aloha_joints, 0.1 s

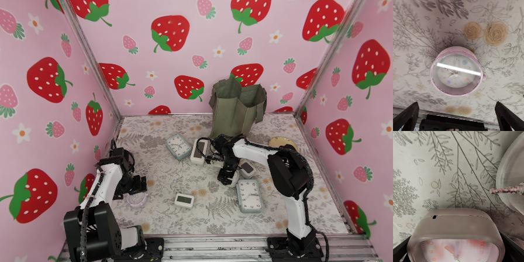R joints 36 119 85 -57 0 -29, 306 -80 26, -2 -1 -100, 90 -43 -1, 95. L joints 12 75 50 -65 0 -3, 192 347 91, 0 -1 -100, 26 -97 1, 95. Camera -135 56 886, 65 2 -76, 0 -100 -2
[0.204, 1.313, 0.873, -1.140, -0.007, -0.054, 1.00, 0.635, 2.084, 1.483, -0.990, -0.001, -0.499, 1.00]

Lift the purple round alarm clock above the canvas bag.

[0.204, 1.313, 0.873, -1.140, -0.007, -0.054, 1.00, 0.637, 2.088, 1.459, -0.955, 0.001, -0.498, 0.57]
